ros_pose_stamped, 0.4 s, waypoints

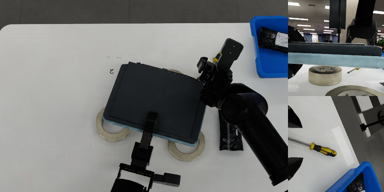R 621 -170 92, 63 -15 -76, -38 -91 -14, 56. L 441 31 107, 96 -27 -5, -5 1 -100, 27. Camera 138 58 1154, 33 0 -94, 0 -100 0
right_pose: {position: {x: 0.6206, y: -0.1698, z: 0.0917}, orientation: {x: 0.914, y: -0.209, z: 0.348, w: 0.002}}
right_gripper: {position: 0.0563}
left_pose: {position: {x: 0.4415, y: 0.0313, z: 0.1074}, orientation: {x: -0.439, y: 0.576, z: -0.549, w: 0.418}}
left_gripper: {position: 0.0275}

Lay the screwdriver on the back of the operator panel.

right_pose: {position: {x: 0.6260, y: -0.1693, z: 0.0847}, orientation: {x: 0.913, y: -0.212, z: 0.349, w: -0.008}}
right_gripper: {position: 0.0567}
left_pose: {position: {x: 0.4415, y: 0.0340, z: 0.0705}, orientation: {x: -0.445, y: 0.578, z: -0.543, w: 0.416}}
left_gripper: {position: 0.0000}
